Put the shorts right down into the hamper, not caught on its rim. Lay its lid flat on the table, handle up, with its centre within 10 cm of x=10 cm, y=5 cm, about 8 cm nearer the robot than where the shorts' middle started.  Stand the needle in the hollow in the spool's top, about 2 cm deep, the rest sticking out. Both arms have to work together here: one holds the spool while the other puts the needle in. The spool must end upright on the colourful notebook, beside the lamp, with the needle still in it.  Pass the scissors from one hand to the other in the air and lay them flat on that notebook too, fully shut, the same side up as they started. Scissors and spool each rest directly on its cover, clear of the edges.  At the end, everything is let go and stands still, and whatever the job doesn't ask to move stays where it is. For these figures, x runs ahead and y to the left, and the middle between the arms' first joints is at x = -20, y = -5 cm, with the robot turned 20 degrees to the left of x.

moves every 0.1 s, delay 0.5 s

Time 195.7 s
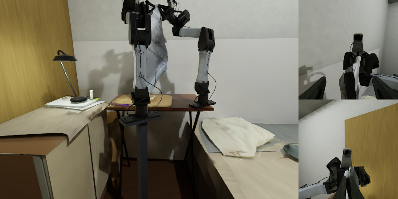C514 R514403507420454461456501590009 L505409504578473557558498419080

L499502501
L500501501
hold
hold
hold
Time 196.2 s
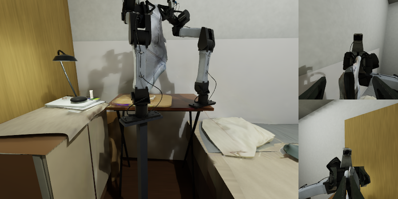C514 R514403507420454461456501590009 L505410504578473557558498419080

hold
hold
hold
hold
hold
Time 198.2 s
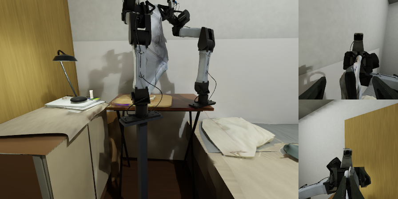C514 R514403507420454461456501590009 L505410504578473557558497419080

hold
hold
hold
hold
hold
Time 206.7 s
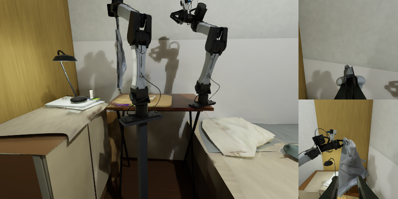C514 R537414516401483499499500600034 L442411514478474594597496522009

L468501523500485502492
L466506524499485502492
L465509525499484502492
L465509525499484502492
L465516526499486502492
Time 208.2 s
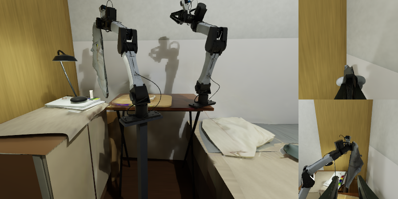C514 R537414516401483499499501600034 L403421532428471563566497575009

L476546524494499499492
L477547523495499499492
L478547522496500500492
L476551522496499501492
L479547521495500500492
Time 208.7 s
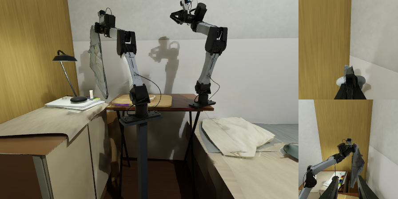C514 R537414516401483499499501600034 L396431536425470559563496578009

L481553521494500499492
L483555520495501499492
L482557519495501500492
L485550517495501500492
L486554516494501499492
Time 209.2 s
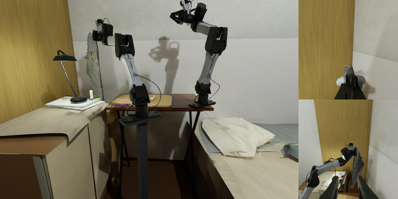C514 R537414516401483499499501600034 L389443540422471555559497581009

L489556515495502500492
L490559514496502500492
L491552514495502499492
L492557513494502499492
L495558511495503500492
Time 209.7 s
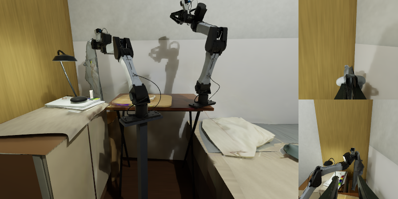C514 R537414516401483499499501600034 L384457543420472554557497582009

L496561510495503500492
L495554511494503499492
L496556511494503499492
L497557509495503500492
L497561508496503500492
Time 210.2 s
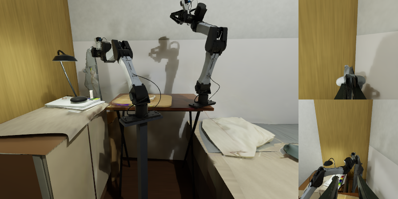C514 R537414516401483499499501600034 L383471544420470552556496583009

L497554509495503499492
L497558509494503499492
L498558508495503499492
L498560507496503500492
L498553507495503499492
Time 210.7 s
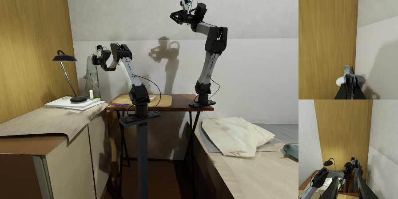C514 R537414516401483499499501600034 L383485544420470552556496583009

L498556507494503499492
L499553506495503500492
L500551505496504500492
L499550506495504499492
L499544506495504499492
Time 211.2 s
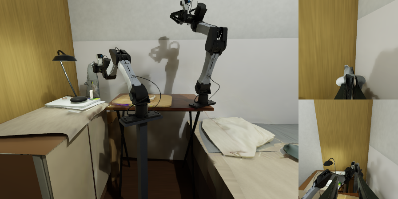C514 R537414516401483499499501600034 L382501545420471552555497583009

L500538505496504500492
L501533505497504500492
L501531505497504500492
L501531505496504500492
L501531505496504500492
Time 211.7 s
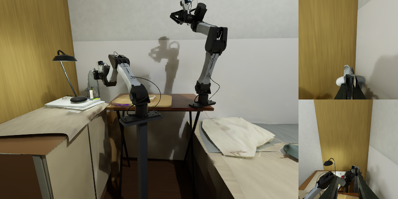C514 R537414516401483499499501600034 L382515545420472553555497583009

L501529505496504500492
L501529505496504500492
L501527505496504500492
L501525504497504500492
L501522504497504500492
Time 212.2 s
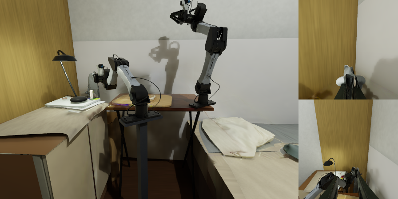C514 R537414516401483499499501600034 L382518545420472553555497583009

L501520504497504500492
L501519504497504500492
L501520504497504500492
L501519504497504500492
L501518505496504500492
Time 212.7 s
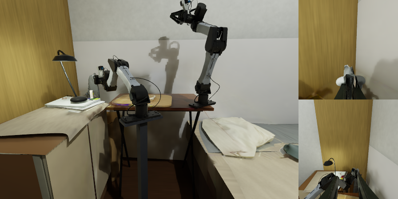C514 R537414516401483499499501600034 L382521545420472553555498583009

L502512505497503500492
L503504504
L502499502
L502499501
hold
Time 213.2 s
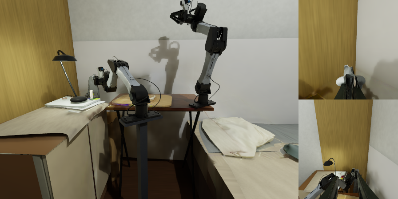C514 R537414516401483499499501600034 L382525545420474554556499583009

hold
hold
hold
L500498500
L500498500
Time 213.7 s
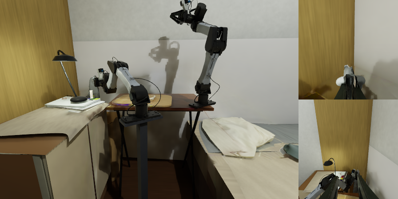C514 R537414516401483499499501600034 L382527546421474556558500581009

L500498500
L500498500
L500498500
L499510501498499497508
L498522502496499493500
L497537502493498488500
L496547501491497485500
L496545500492497486500
L496547498492496485500
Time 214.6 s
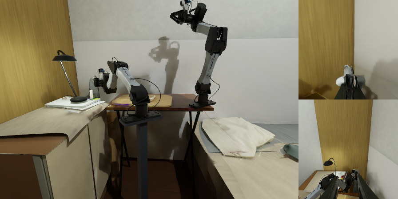C514 R537414516401483499499501600034 L382527546421475556558500581009

L497551498492496483500
L498546498493496484500
L499547498492496483500
L500549497491495481500
L500537499494496486500
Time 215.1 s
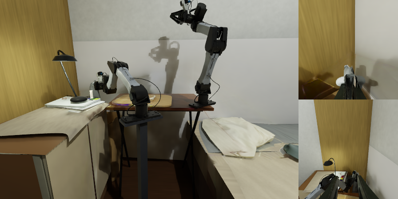C514 R537414516401483499499501600034 L381540546418493557557502582010

L500531499495495486500
L500534499493495483500
L500539498491495481500
L501540498492495481500
L502543496492495481500
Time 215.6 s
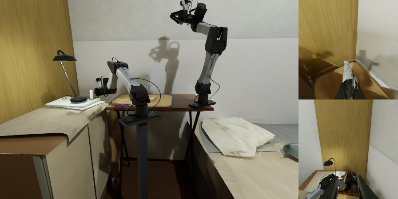C514 R537414516401483499499501600034 L381559544418521554555502583010

L504545495492496480500
L504537496494497485500
L507544493493498484500
L509553488491499481500
L509550487491499483500
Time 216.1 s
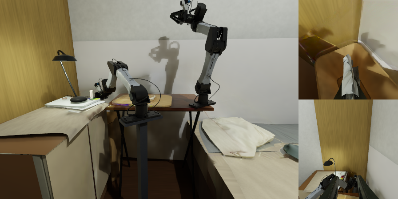C514 R537414516401483499499501600034 L382573543425549544552504585010

L510553485491499482500
L513557484490499480500
L513551486491499482500
L514552485492500483500
L515552484491501483500
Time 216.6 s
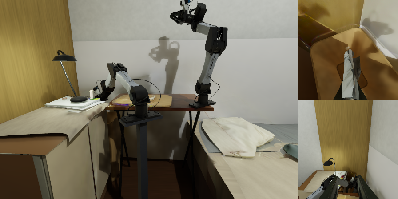C514 R537414516401483499499501600034 L384584542434565537551502586010

L515546485492501486500
L516547485492501486500
L517546484492501486500
L516544485493501487500
L515539485494501488500
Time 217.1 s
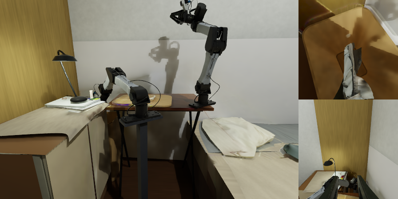C514 R537414516401483499499501600034 L385594539444577531550501587011

L514537485494500489500
L514534485494500490500
L513533486494500490500
L513533486494500490500
L512533486494500491500
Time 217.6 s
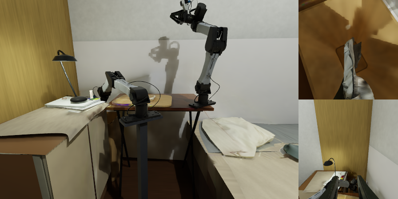C514 R537414516401483499499501600034 L386602537451582528551501586011

L513533485494500491500
L513530485494500491500
L512526486495500492500
L511523487495500493500
L511522487495500493500
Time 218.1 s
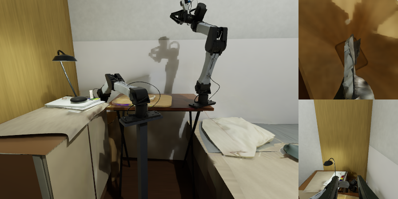C514 R537414516401483499499501600034 L387606537454585527552501586011

L511522487495500493500
L511522488495500493500
L510520489496500494500
L508516492497500495500
L507510495498500497500
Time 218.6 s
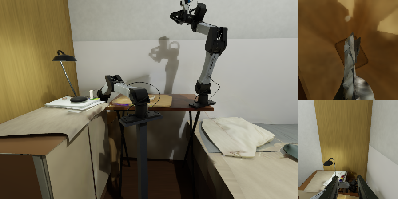C514 R537414516401483499499501600034 L387608536456586526552501586011

L504504498
hold
hold
hold
hold
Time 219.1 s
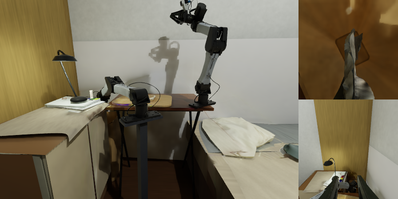C514 R537414516401483499499501600034 L390614533461589522552502585011

hold
L499497501
L498496502
L497496502
L497495501
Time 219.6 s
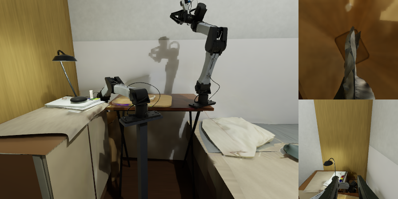C514 R537414516401483499499501600034 L390615532462590522552501585011

L497495501
L497496501501500501540
L498496501501500500540
L497494503501500501530
L497493504502500501511
L497493505502500502505
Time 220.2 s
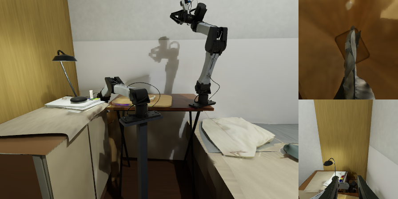C514 R537414516401483499499501600034 L391615532462590522552501585011

L497494505
L497494504
L498495502
L498495502
L498495502
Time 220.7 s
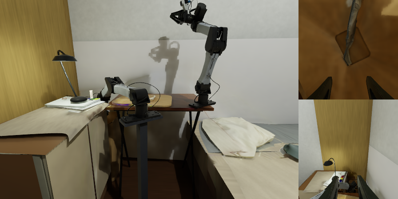C514 R537414516401483499499501600034 L391616531463591521552502585060

L498482502
L498470503
L498458503
L498452503
L499446501
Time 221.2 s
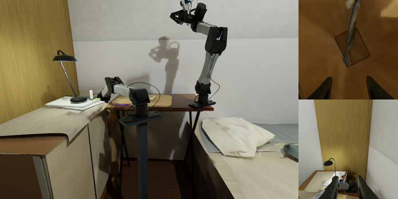C514 R537414516401483499499501600034 L391616531463590521552502585060

L500442499
L500438499
L499434501
L498441503
L495446506503500502500
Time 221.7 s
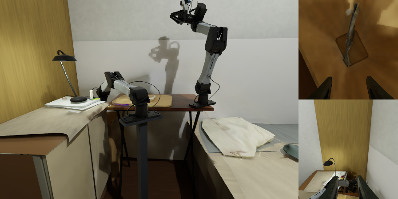C514 R537414516401483499499501600034 L390600533462590522552501585060

L495463506503500502500
L495479506503500502500
L497490505
L498495503
L498495503
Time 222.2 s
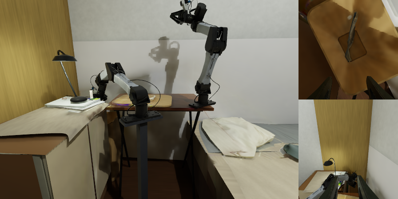C514 R537414516401483499499501600034 L391577531464591520552502585060

L498495502
L498496502
hold
hold
hold
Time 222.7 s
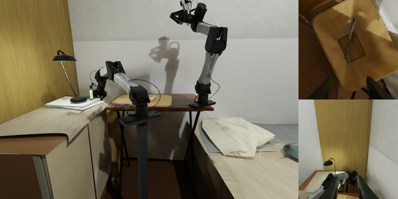C514 R537414516401483499499501600034 L390573532463590521552501585060

L501503499
L501503499
L501503499
L501503499
L501503499
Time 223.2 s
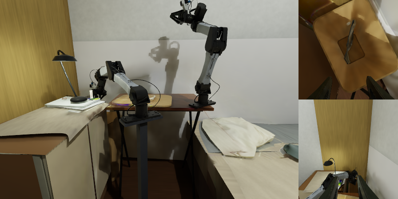C514 R537414516401483499499501600034 L390571533462590522552501585060

L501503499
L501503499
L501503499
L501503499
L501503499
L501503499
L501502499
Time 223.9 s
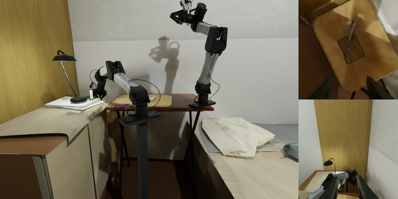C514 R537414516401483499499501600034 L390572533462590522552501585060

done
